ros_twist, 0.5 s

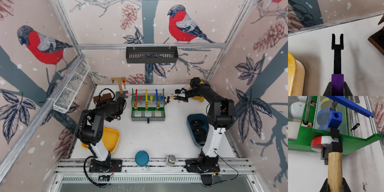R 448 -189 138, 23 74 -64, 94 0 34, 17. L 311 365 91, 18 75 -63, 96 -26 -4, 16. Camera -150 55 848, 66 1 -75, 0 -100 -1

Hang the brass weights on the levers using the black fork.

right_twist: {linear: {x: 0.000, y: 0.000, z: 0.000}, angular: {x: 0.00, y: 0.00, z: 0.00}}
right_gripper: {position: 0.004}
left_twist: {linear: {x: 0.016, y: 0.035, z: -0.117}, angular: {x: 0.00, y: 0.01, z: 0.17}}
left_gripper: {position: 0.001}
